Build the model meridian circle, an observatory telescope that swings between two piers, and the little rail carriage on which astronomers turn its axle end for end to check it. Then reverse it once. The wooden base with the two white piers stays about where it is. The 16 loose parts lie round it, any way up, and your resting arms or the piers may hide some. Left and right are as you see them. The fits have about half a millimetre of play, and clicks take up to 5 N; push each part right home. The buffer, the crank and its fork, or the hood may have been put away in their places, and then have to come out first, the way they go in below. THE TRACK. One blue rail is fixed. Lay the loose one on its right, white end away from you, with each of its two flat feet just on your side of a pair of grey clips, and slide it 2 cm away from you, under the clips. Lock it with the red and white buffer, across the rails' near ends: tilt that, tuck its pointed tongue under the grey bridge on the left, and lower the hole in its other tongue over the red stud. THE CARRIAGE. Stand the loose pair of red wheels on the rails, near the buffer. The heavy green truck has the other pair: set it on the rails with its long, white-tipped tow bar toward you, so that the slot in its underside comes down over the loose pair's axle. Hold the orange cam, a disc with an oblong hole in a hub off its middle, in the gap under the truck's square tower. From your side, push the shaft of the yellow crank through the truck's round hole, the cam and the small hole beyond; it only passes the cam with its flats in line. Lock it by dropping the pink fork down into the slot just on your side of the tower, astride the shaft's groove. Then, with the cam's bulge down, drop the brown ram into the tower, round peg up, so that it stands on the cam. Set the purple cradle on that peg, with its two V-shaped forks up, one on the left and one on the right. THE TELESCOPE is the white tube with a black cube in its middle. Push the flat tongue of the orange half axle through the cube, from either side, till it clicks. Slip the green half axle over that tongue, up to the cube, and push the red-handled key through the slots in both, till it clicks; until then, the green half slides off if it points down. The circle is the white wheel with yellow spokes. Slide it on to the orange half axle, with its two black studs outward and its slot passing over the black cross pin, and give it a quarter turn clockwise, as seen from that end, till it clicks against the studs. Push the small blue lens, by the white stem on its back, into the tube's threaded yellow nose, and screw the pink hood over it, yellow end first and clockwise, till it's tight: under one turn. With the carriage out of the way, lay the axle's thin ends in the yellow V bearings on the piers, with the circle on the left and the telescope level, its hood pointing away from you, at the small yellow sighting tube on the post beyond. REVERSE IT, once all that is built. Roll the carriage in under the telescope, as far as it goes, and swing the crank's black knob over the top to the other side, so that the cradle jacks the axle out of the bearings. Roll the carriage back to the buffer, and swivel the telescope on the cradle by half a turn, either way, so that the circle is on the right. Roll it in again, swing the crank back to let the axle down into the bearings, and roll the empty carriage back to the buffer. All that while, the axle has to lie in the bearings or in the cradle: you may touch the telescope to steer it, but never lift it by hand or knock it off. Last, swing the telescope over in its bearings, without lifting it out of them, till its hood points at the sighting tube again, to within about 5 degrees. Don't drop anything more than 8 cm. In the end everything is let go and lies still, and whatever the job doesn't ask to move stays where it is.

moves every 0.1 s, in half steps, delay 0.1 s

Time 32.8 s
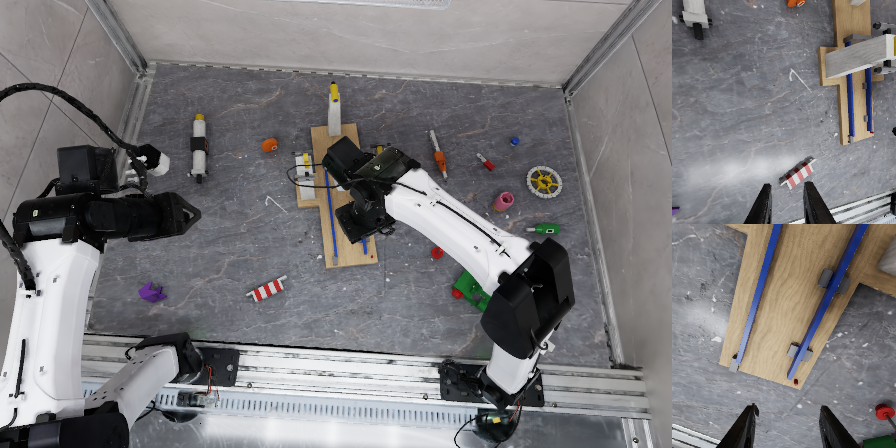C570 R511681311494600504587504549045 L435659312537586536592460500022

R471498456498442506500
R467498460499442508500
R463500464501442508500
R462504467501442510500
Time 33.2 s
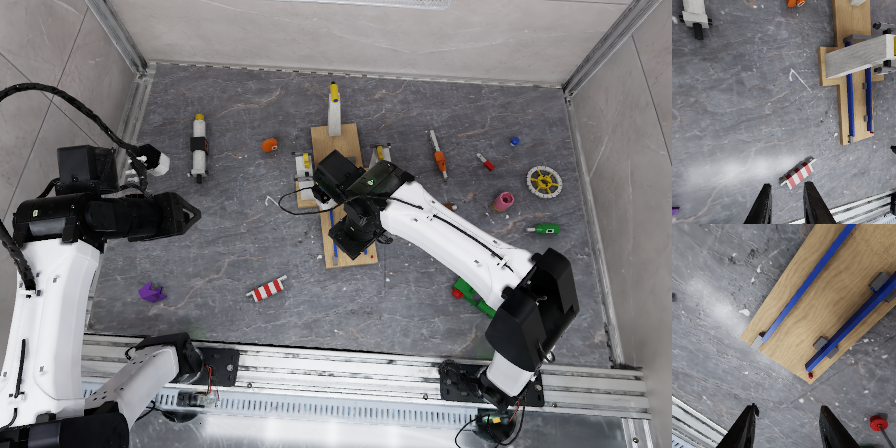C570 R506680304491600501570506571045 L435659312537586536592460500022

R462506467501442510500
R460506467501442510500
R458506469503442510500
R456506469503442510500
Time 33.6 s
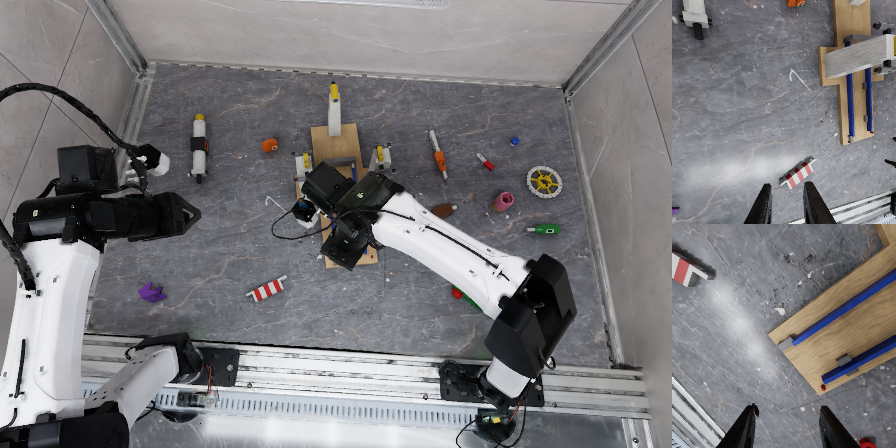C570 R501680299487599500548507588045 L435659312537586536592460500022

R454508469503442510500
R452510469501442510500
R450512471501442512500
R446516472501442512500
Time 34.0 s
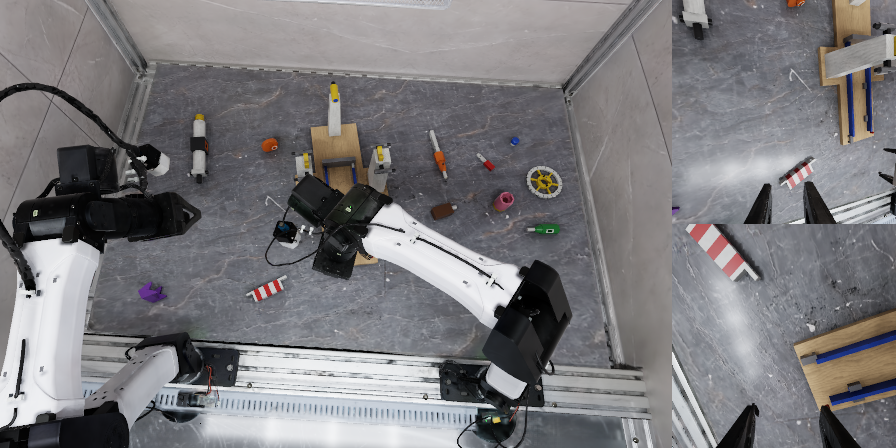C570 R495680294483599498522506597045 L435659312537586536592460500022

R440520476503442512500
R434526479503442510500
R419540486503442510500
R411548494503446510500
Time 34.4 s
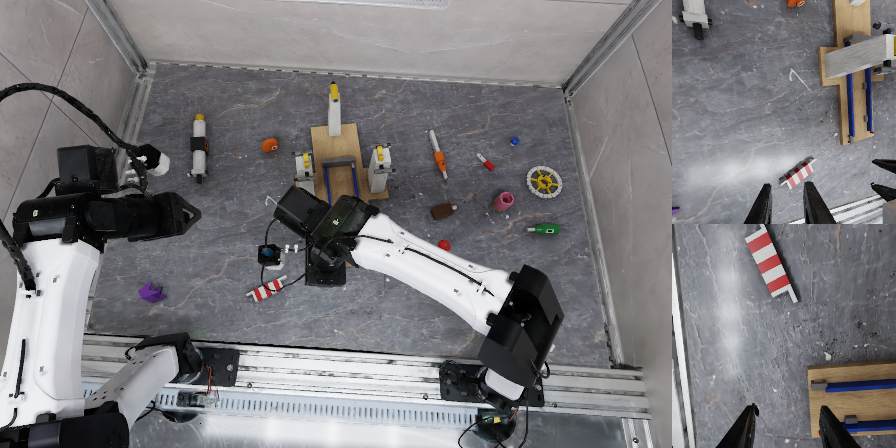C570 R487680289480598496494503600045 L435659312537586536592460500022

R428544497501458508500
R438542498499464508500
R446536500499470508500
R446536500499472508500
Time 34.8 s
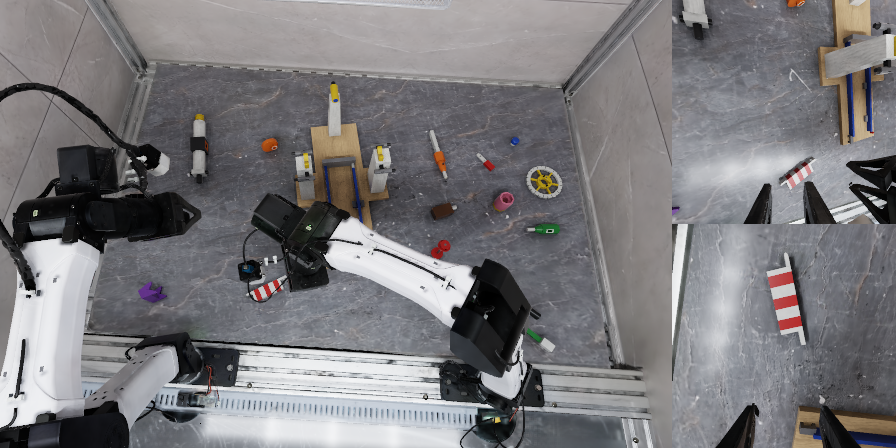C570 R478685289478597493474501597045 L435659312537586536592460500022

R450538498498476506500
R460536495496480504500
R464532497496484502500
R468530498496486502500
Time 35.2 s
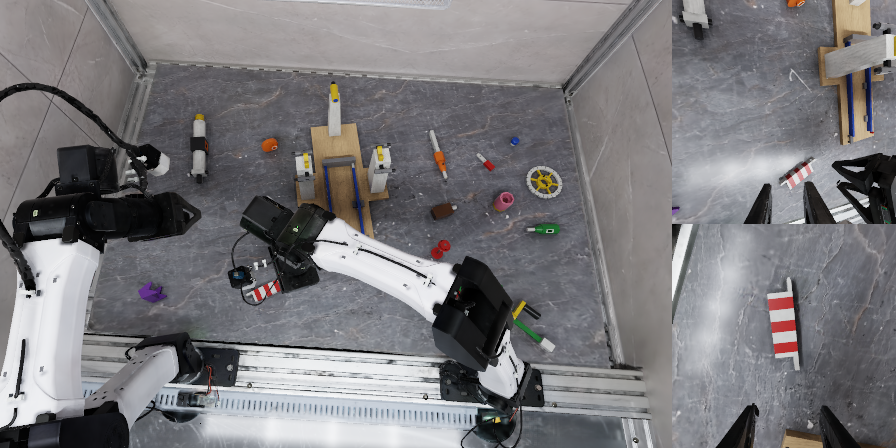C570 R473687289476597492464498593045 L435659312537586536592460500022

R470530496496486502500
R474534494496486502500
R472534494494488502500
R474532496494490502500
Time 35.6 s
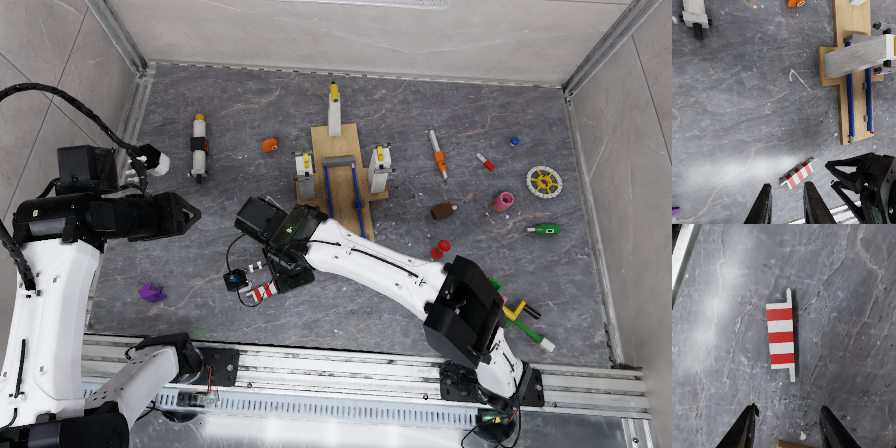C570 R470689288475597492460497591045 L435659312537586536592460500022

R478528498494492502500
R484524495494494500500
R484522495494494500500
R486524495494496500500
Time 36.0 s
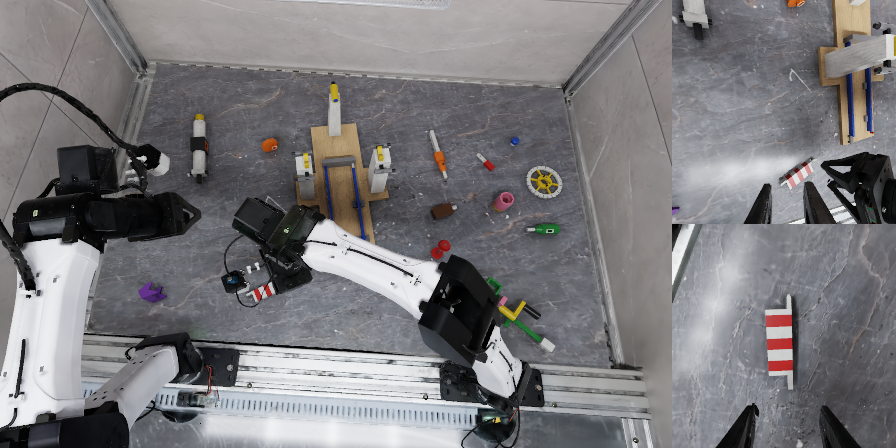C570 R469689289475596492458497591045 L435659312537586536592460500022

R488526495494496500500
R492524495494498498500
R494514496
R494502498
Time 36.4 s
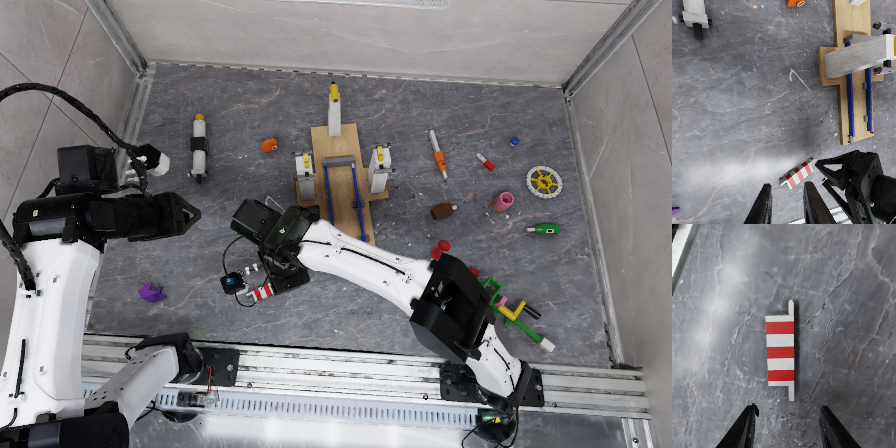C570 R468693288476596489457499590045 L435659312537586536592460500022

R496494500
R498494502
hold
hold
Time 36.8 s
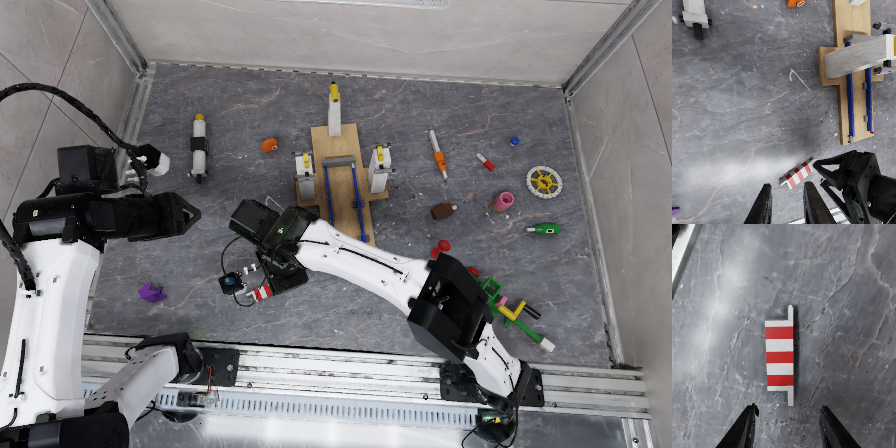C570 R467693288475596488456499590045 L435659312537586536592460500022

hold
R502504494
R501508488496500502500
R497522486
R497536486
R499530490
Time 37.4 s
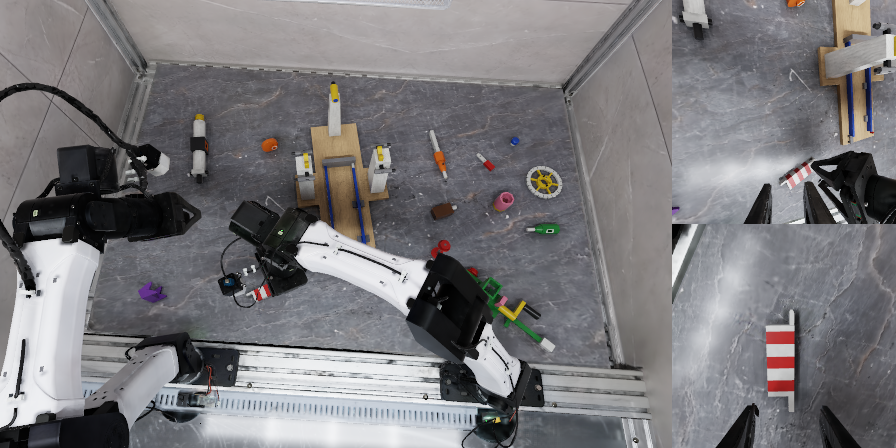C570 R466694287474596488456499590045 L435659312537586536592460500022

R497534490
R499538492
R501544492498502494500
R503544490498502494500
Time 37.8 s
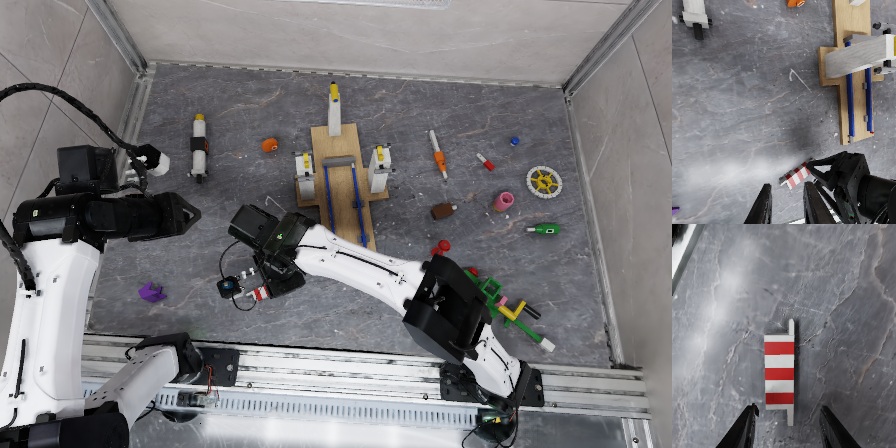C570 R464696287472595488455498589045 L435659312537586536592460500022

R505542492498504494500
R505538492498504494500
R506536494498504494500
R506536496498504494500
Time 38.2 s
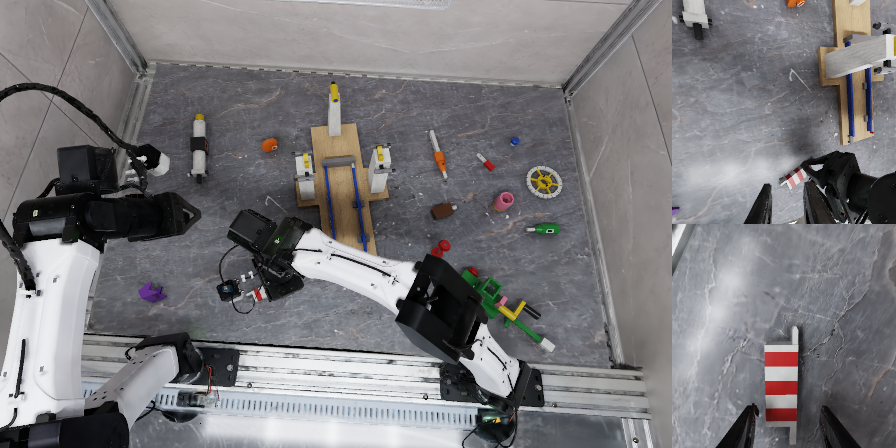C570 R464699286472595488454498589045 L435659312537586536592460500022

R508534495498504494500
R510530495498504494500
R512526493498504494500
R514524493497504492500
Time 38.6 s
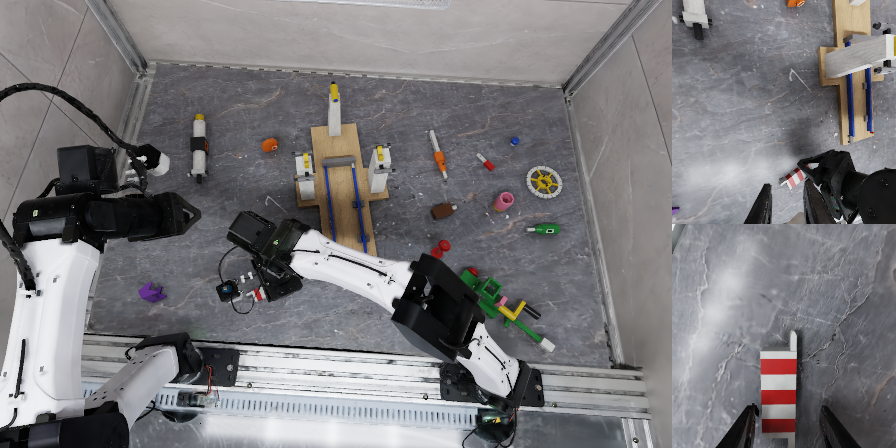C570 R463701286472595488454498589045 L435659312537586536592460500022

R514524493497504492500
R512518495498504494464
R508512497498504496464
R504506502500502498482
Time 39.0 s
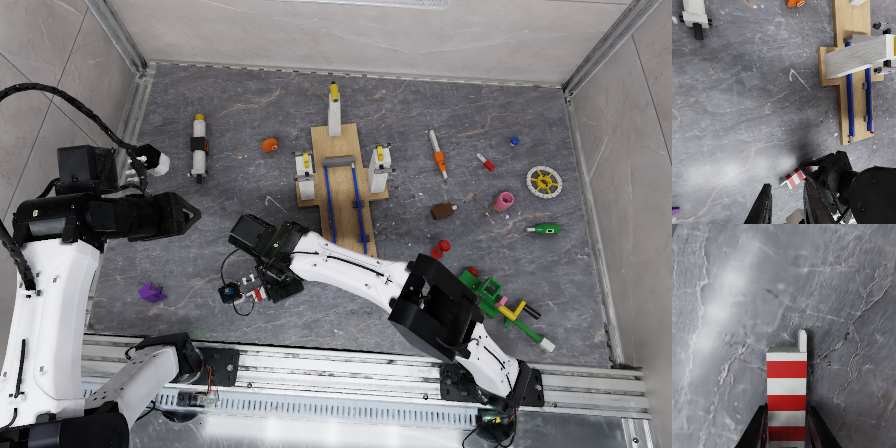C570 R464703285473596487455500589026 L435659312537586536592460500022

R504506502500502498488
R504506502500500498488
R504504502500500498488
R504504502
R504504502
R504504500
R504504500
R504504502
R504504500
R504504500
R504504500
R504504500
R502504500
R502504500
R504504500
R502504500
R504486500 L508498499506508506507
R504470502 L516496499515516509507
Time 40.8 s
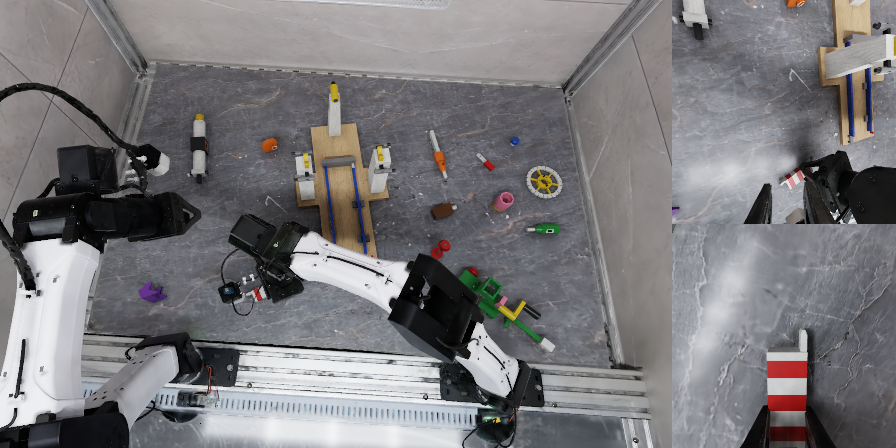C570 R464703285473596487456500590023 L435659312537586536592460500023

R515450511496510502490 L526494500523524514500
R527432518494518506490 L528498498527530518500
R542412527489528511490 L526506500525530520500
R555394534487538515490 L522508502526530522500
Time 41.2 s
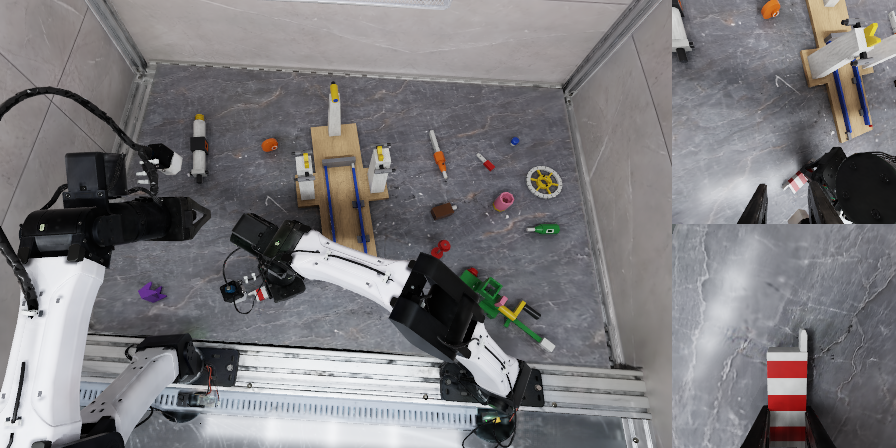C570 R467703285475596486459503591023 L441656311539583541592465483028

R536390530489532521490 L513508507519522519500
R524378526490532527490 L513508507521522519500
R520376523490534531490 L515506509523522520500
R515388517490528529490 L514508505521520519500
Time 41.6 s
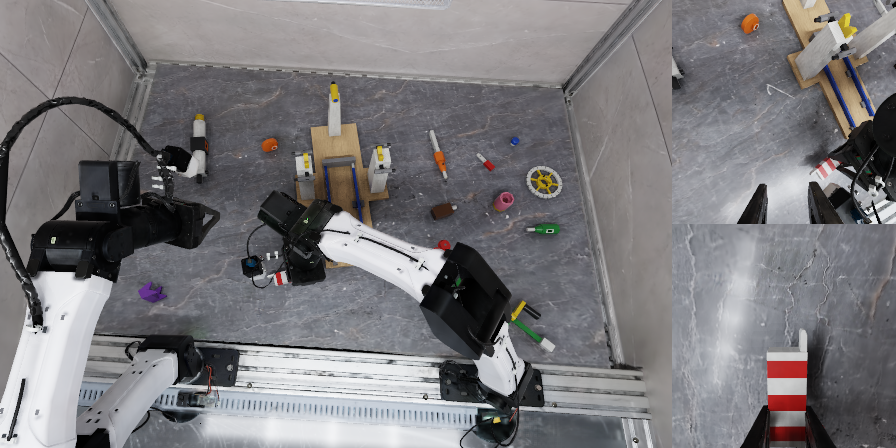C570 R477696291472595485476508597023 L445655311539580545591475467028

R524386522490532529490 L515506507523520518500
R526380526488536531490 L515506511525522518500
R521390519490530527490 L513506511521520517500
R525384520490532529490 L515504511523520518500
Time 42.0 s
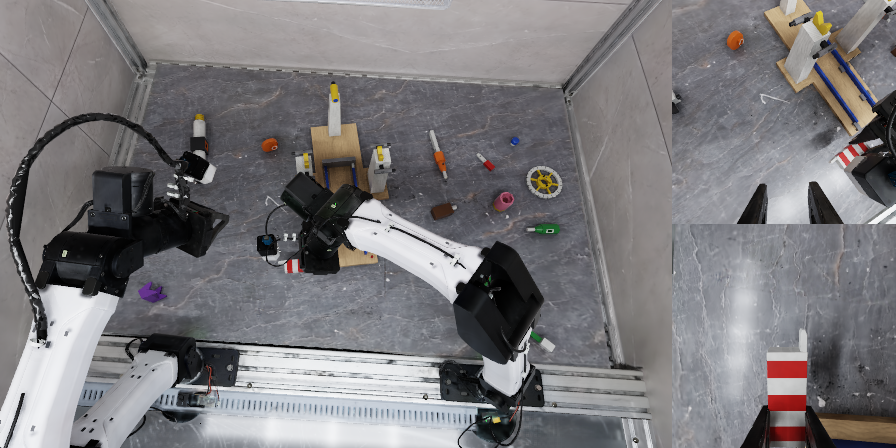C570 R484688295465593485492514599023 L450654310540578548587485453028

R529382518490534531490 L517502511525522520500
R527392512490528529490 L515504509523520516500
R531386516490532529490 L515502511525520518500
R531384516490534531490 L517500513527522518500
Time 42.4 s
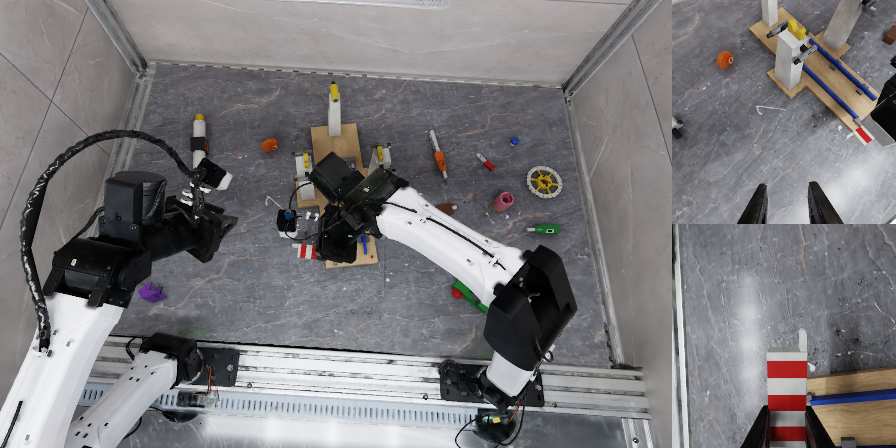C570 R491679300458590486508519598023 L454653309541575551581496441028

R527396508492528529490 L517502511523520516500
R533390512492530529490 L515500513525520516500
R535384514490532529490 L519500513529522518500
R527394510492528527490 L517500511525518516500
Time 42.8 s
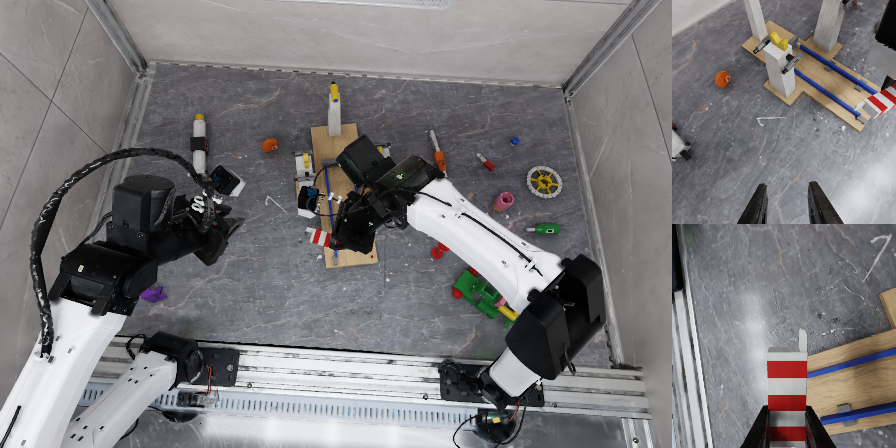C570 R498672303451586488523526594023 L457653309543572554572508431028

R531390512494530528490 L519498511529522516500
R531384512494530530490 L521494515531524518500
R529384512496528530490 L529496512535528520500
R527388512498526528490 L533494512538530521500
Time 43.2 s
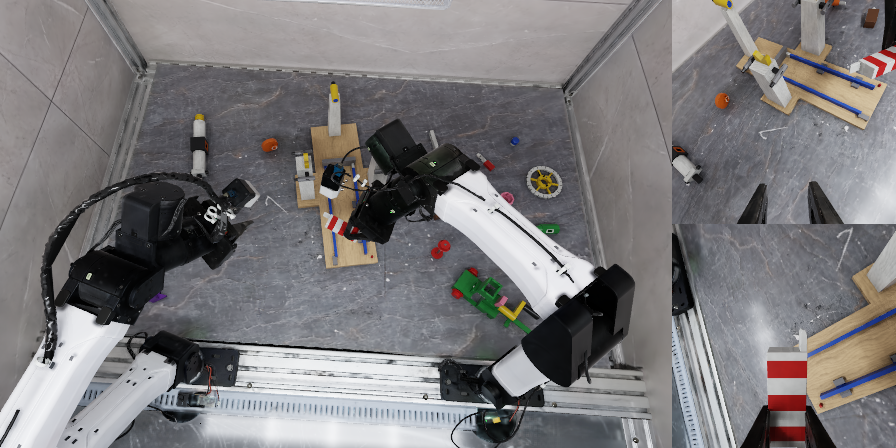C570 R505665306446584491537534586023 L462652308547568556561521424028

R508404503502514526490 L533492514540530521500
R494412498508506524490 L531490516540530521500
R486418497512502521490 L531490516542530521500
R486420499514500521490 L531490514541532519500
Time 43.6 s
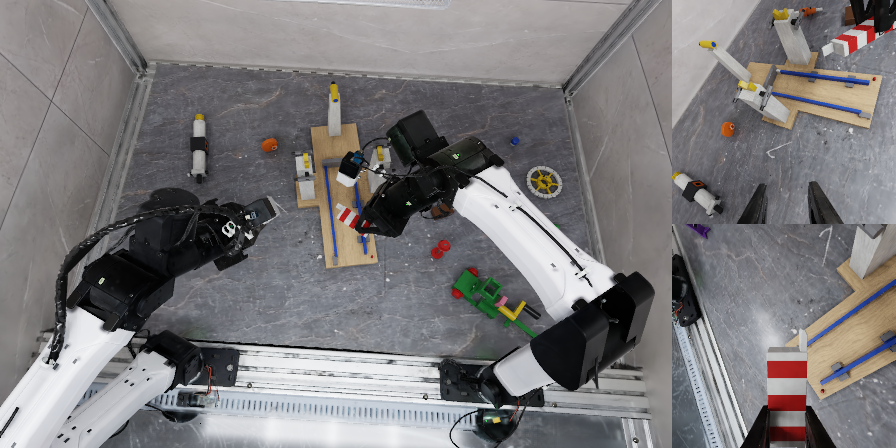C570 R510662307443582492544539581023 L468651307551564558543539419028

R484420501514500521490 L533490514539532519500
R484420501516500521490 L535486514541532519500
R488428501513500519490 L539486511541534519500
R492452499509500513490 L539492511539534519500
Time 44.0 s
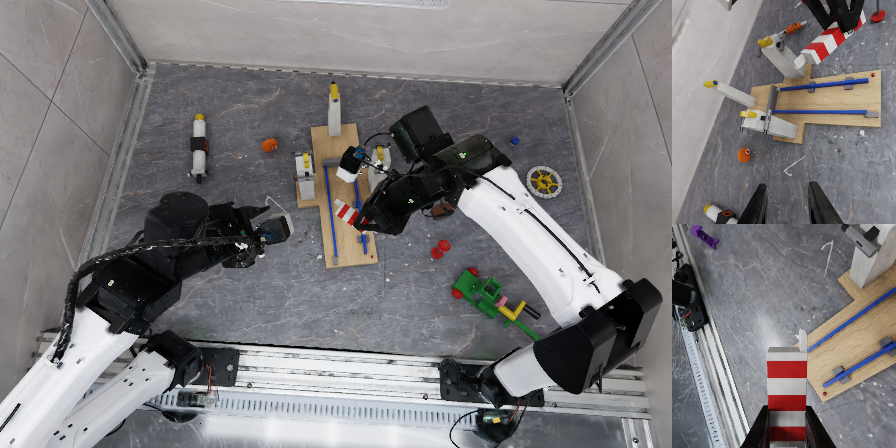C570 R509656307439579494543539582023 L474649306557558558524556421028

R494480500505500508490 L537496511537532519500
R498504504 L539496511537532519500
R498510506 L541496509537534519500
R500510506 L541494507539534519500
